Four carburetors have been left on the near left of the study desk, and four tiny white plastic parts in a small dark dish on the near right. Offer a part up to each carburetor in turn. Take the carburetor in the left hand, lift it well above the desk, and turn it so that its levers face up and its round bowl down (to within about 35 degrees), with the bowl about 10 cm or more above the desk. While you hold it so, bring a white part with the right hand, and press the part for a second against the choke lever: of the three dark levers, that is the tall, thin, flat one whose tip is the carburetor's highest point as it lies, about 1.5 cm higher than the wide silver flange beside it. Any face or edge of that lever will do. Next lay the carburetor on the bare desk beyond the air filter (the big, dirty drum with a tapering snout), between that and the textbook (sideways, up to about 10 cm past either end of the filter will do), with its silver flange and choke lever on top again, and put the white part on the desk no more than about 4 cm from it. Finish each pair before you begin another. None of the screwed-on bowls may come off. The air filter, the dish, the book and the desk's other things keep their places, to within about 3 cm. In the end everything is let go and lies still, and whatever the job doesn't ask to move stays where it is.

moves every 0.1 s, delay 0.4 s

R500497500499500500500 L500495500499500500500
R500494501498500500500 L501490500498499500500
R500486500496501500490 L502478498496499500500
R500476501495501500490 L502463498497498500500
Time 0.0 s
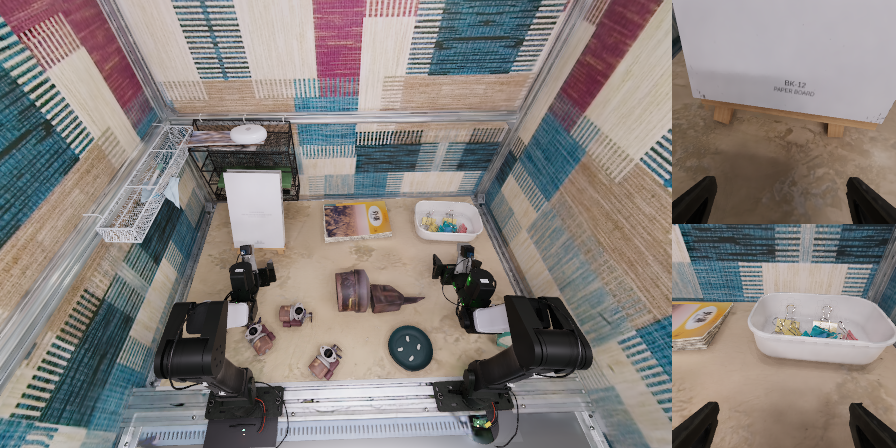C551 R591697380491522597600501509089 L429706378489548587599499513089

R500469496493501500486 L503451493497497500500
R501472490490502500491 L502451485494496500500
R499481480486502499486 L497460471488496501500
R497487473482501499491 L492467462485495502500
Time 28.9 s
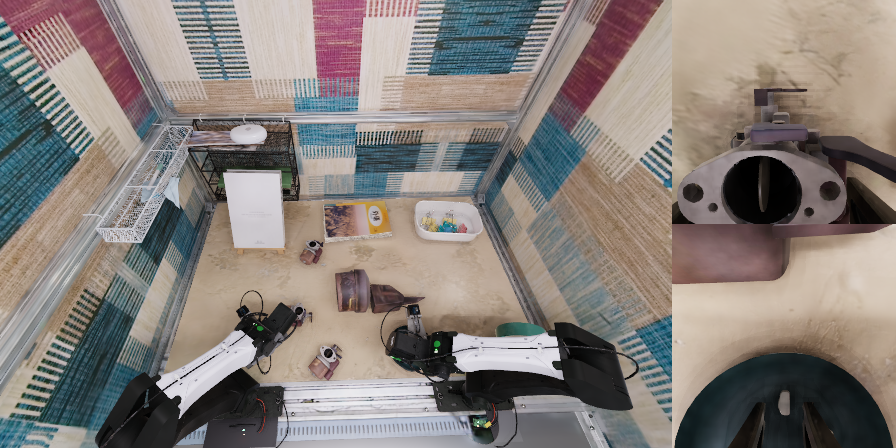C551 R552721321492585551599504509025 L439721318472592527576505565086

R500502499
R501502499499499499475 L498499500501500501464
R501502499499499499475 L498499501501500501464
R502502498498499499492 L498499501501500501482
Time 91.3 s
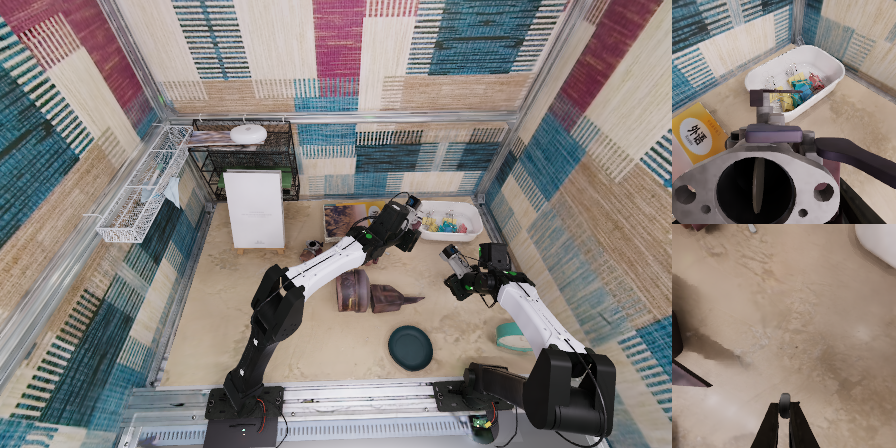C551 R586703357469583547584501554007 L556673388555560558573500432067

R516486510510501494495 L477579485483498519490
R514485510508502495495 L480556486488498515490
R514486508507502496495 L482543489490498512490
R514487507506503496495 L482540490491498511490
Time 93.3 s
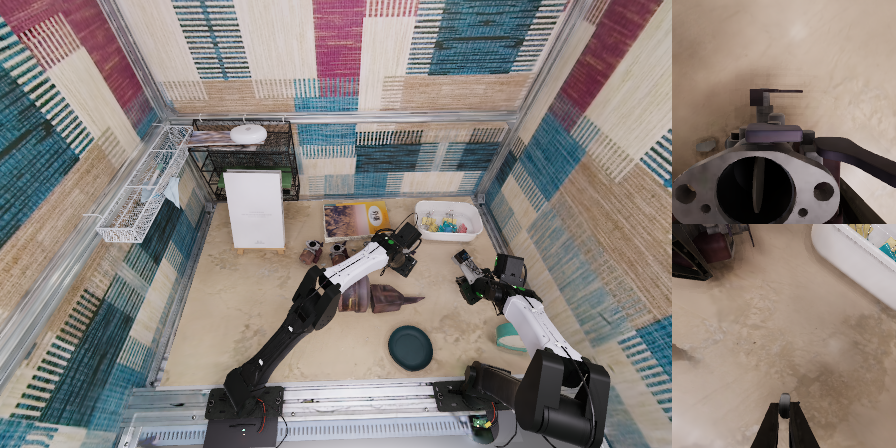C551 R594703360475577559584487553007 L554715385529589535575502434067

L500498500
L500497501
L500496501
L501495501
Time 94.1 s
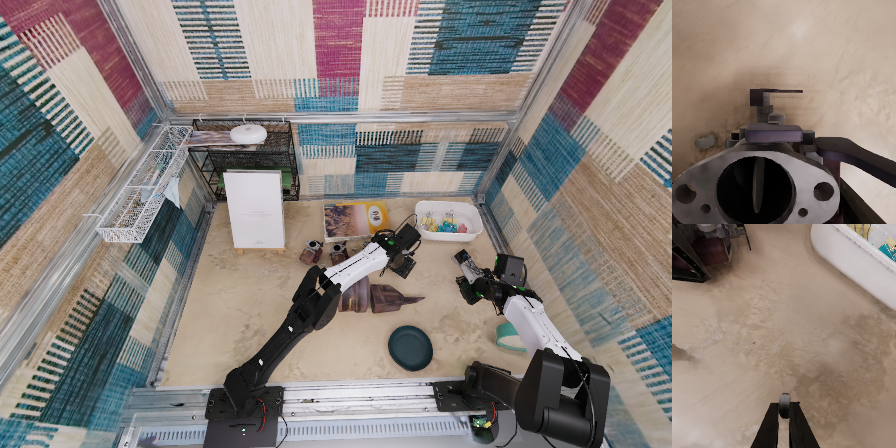C551 R594702360475577559584487552007 L553717385527590535575503434067

L502511502
L502513502498500501490
L501517501
L500519500498500502490
L500518499498501502490
L501516498498501502514
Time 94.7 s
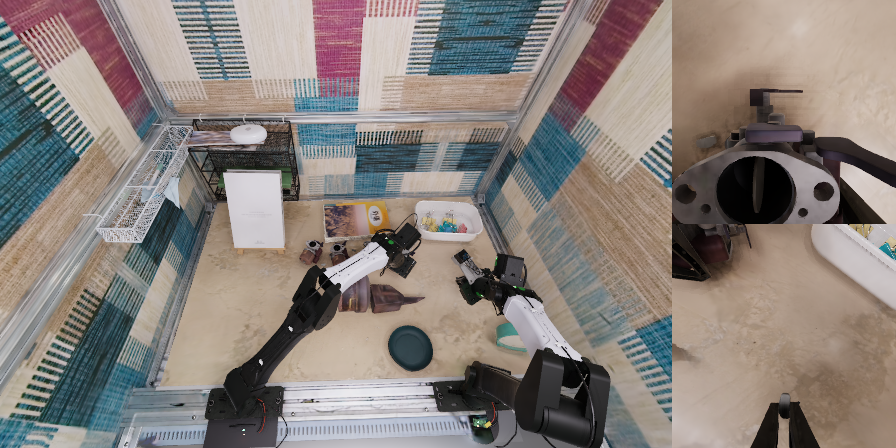C551 R594703360475577559584487553007 L553716385528590535575503434067

L501515498498501502513
L501515498498501502511
L499516497497501503500
L497511495497501503500
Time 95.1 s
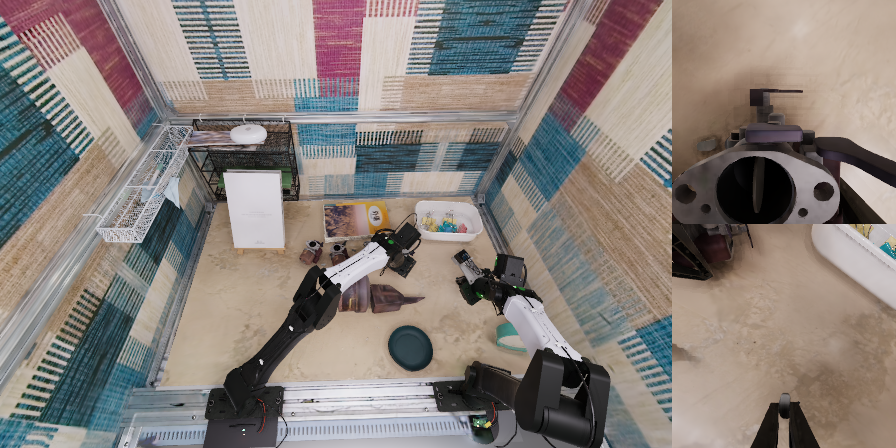C551 R594703360475577559584487553007 L553717385527590535575503434068

L496506494497501503500
R493502508497496500495 L493491490497501503500
R486503515494493501495 L491474487497501503500
R471510530489486502495 L484449483499500502500
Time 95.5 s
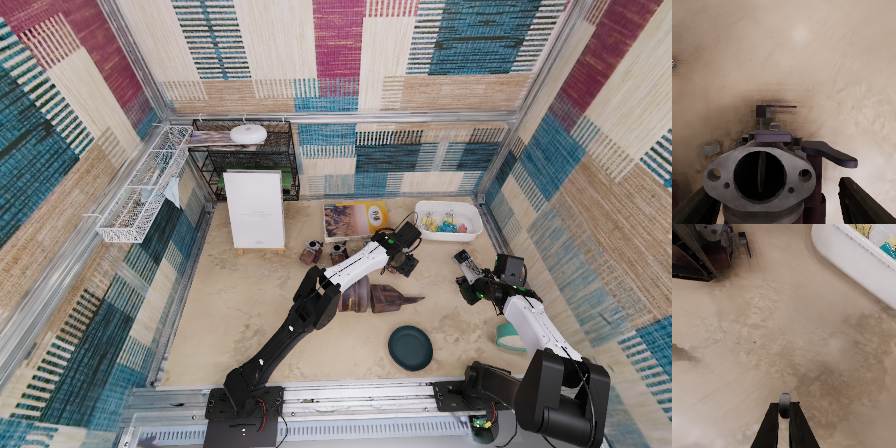C551 R594703360475577559584487553007 L554715386529588537575502434079

R457518537485481503495 L479427481501500500500
R449529537483479502495 L467419480503499498500
R447536532484480502495 L456425480503497498500
R455539522487484501495 L443448481502496499500
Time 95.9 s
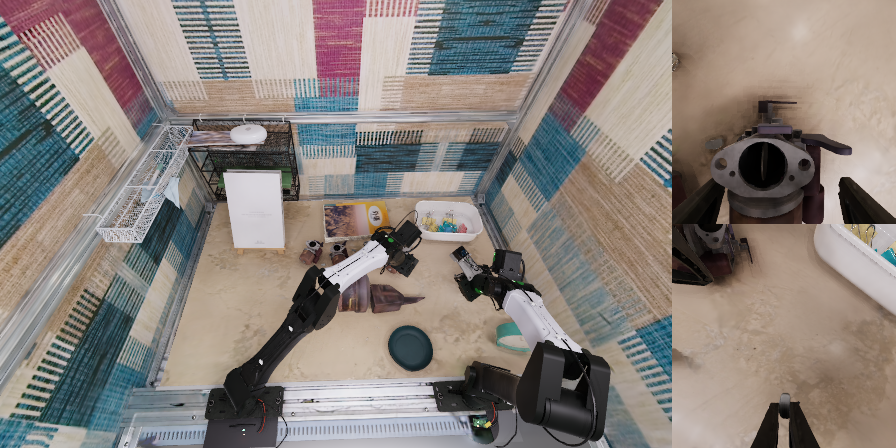C551 R591702365471579555581490557007 L553710385528589536575503434079

R463540515489488501495 L438465486503494498500
R475534507493493500495 L432483486503493499500
R482528506497496500495 L432487486505493498500
R489519504 L431490487506493497500
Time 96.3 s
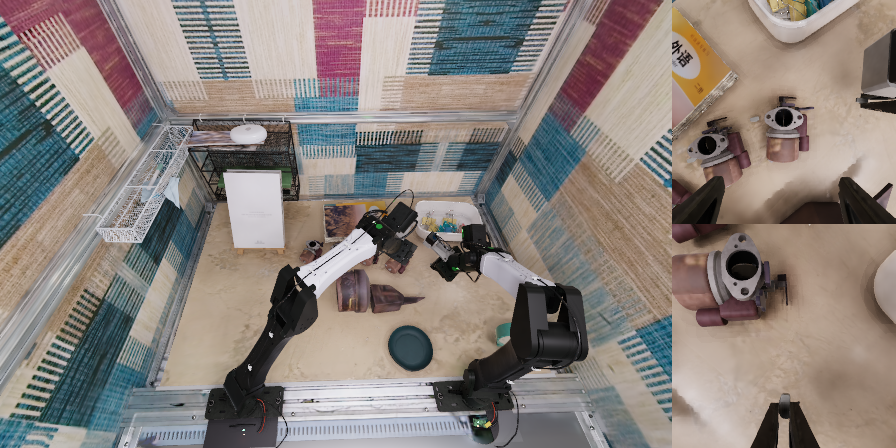C551 R575711379460585534567502574007 L541679380534583543577502436079

R492515504 L429492488506492497500
R495513501 L428496488504491498500
R496513499 L428502487502491500500
R497513497497500500495 L428508483500491501500
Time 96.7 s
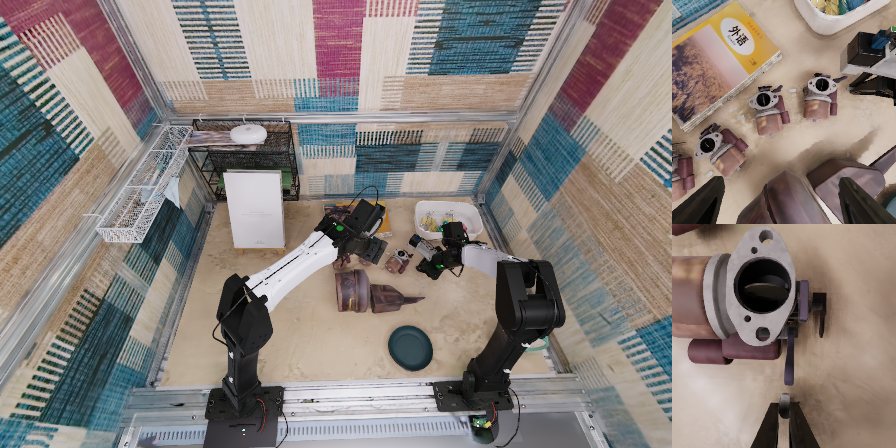C551 R568719381458586528562505578007 L516671374531581550583502444079

R497512496497500500495 L428513479498491502500
R497512496496500500514 L429517474496491502500
R497511496497500500512 L431518470495490502500
R498505496497500500512 L441522467493492502500
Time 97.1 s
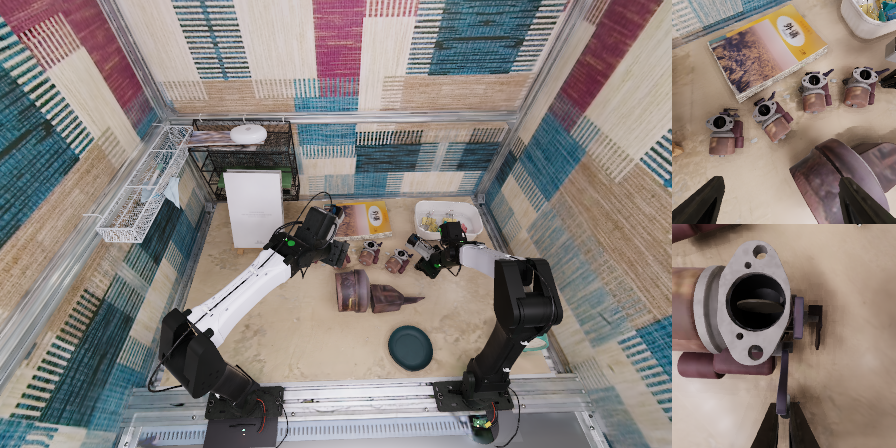C551 R568719382458586529562504578007 L488667370525576560591503458079

R500496497 L450526465491493502500
R506478495500500502514 L465528468490496502500
R511461494501500503513 L473529471490497502500
R515441491503499504522 L485526477490500501500
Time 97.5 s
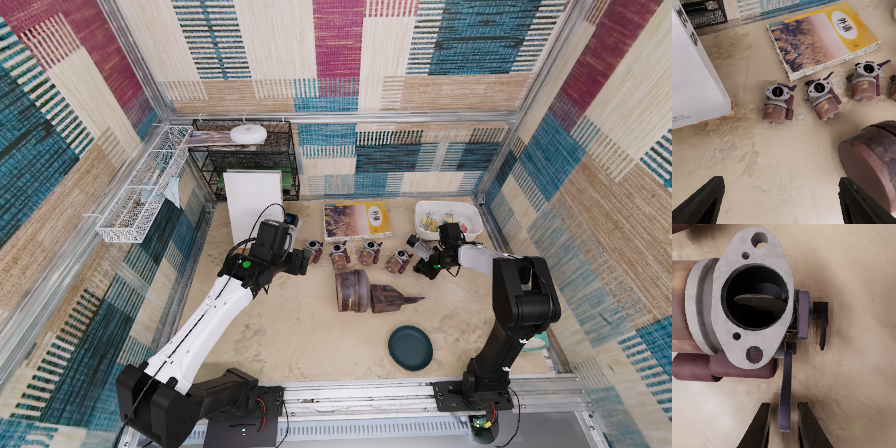C551 R567721382458586528562506578019 L462667362515574566597503475079

R517427489505499505516 L491524482491501501500
R514433485504498505517 L498520488491503501500
R509446479501497505509 L502519491492504501500
R504466478498496504508 L503518493492504501500
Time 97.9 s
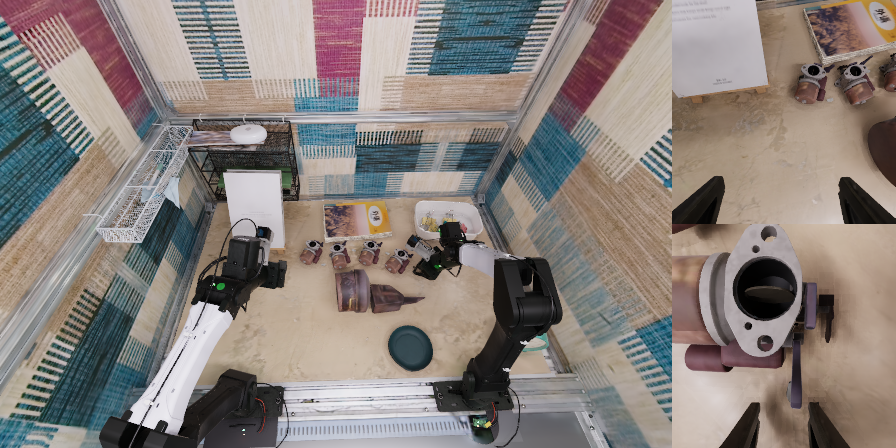C551 R570715381458587527563507577040 L450670354508575566599503484079

R502477480498496504500 L504517494492504500500
R500484486499497503500 L503517494492503500500
R500486491500497503500 L503516494492503500500
R499486494502498502500 L503515495493503501500
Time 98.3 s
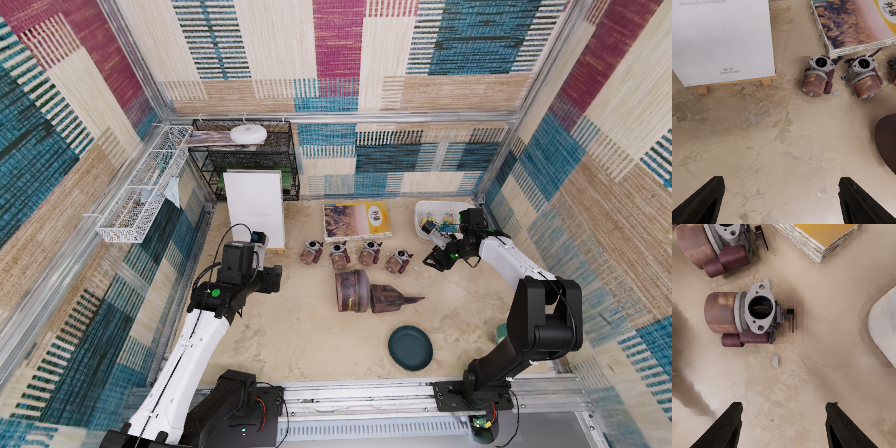C551 R574697379456584532564504577058 L448670353508575566599503485079

R499486496503498502500 L502512496495502501500
R499487497503498502500 L501507498497501500500
R500488497503498502500 L501502499
R500489498502498502500
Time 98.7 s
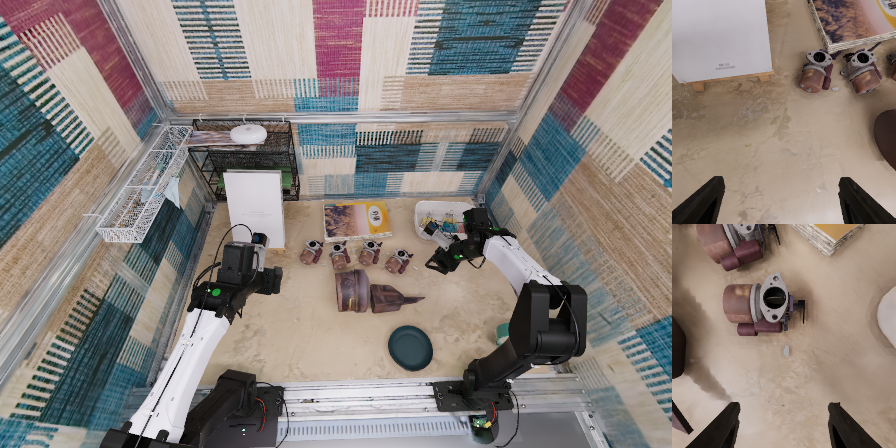C551 R574697376455585529563507577060 L449673352509578562598503483079

R500493499
R499496500
hold
hold
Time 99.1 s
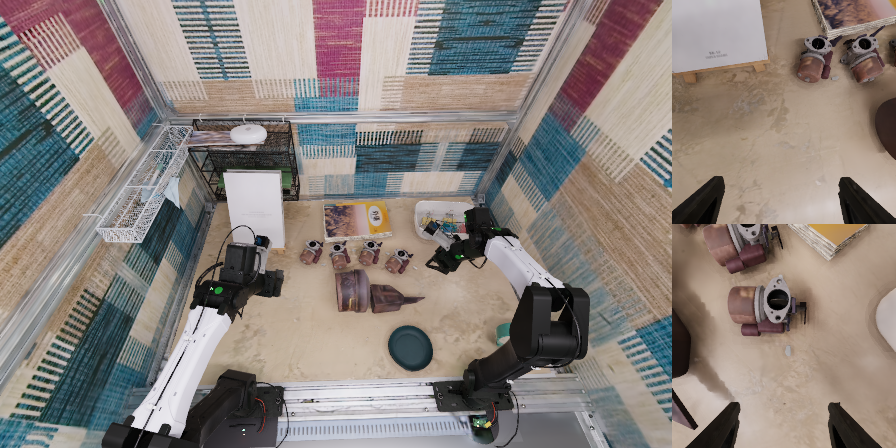C551 R574694375454584530562506578060 L449675351509580560598502482079

hold
hold
hold
hold
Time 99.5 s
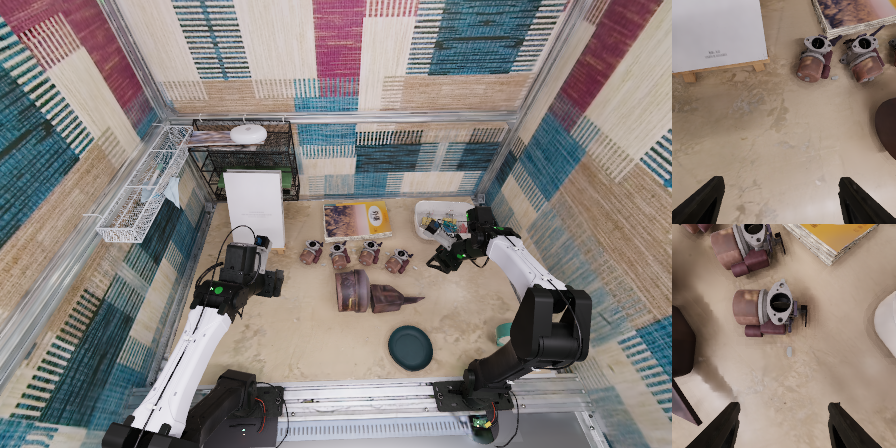C551 R574693375453583530561507579060 L449675351509580560598502482079

hold
hold
hold
hold
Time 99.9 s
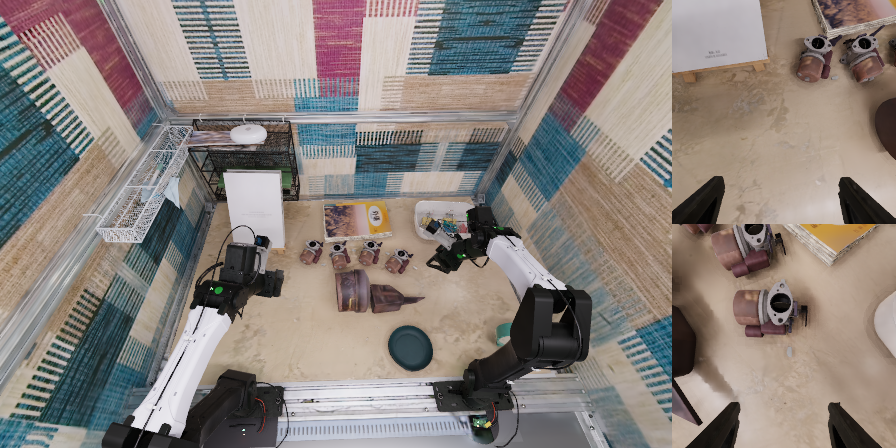C551 R574693375453583530561507579060 L449675351509580560598502482079

hold
hold
hold
hold
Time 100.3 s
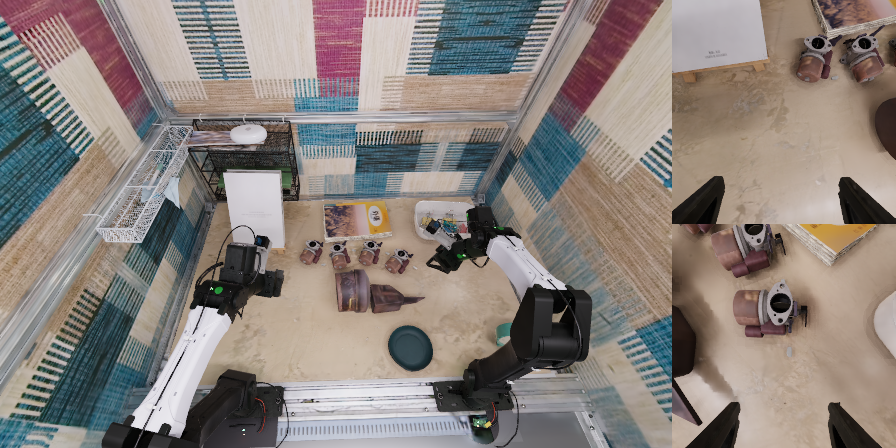C551 R574693375453583530561507579060 L449675351509580560598502482079

hold
hold
hold
hold
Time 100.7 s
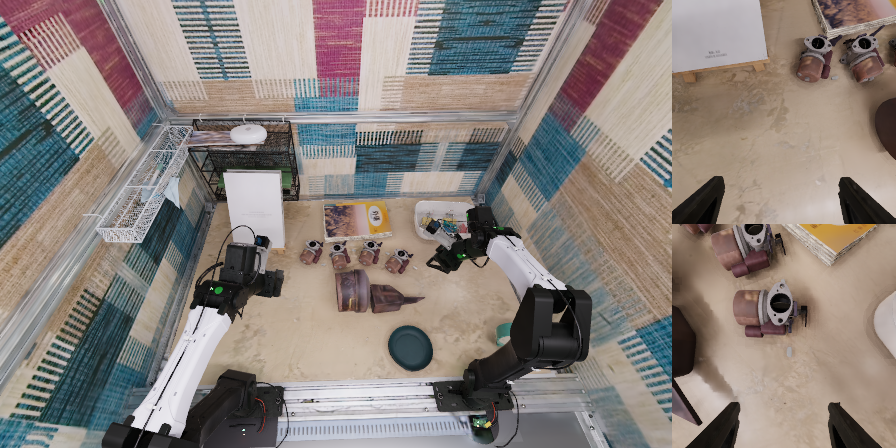C551 R574693375453583530561507579060 L449675351509580560598502482079

done
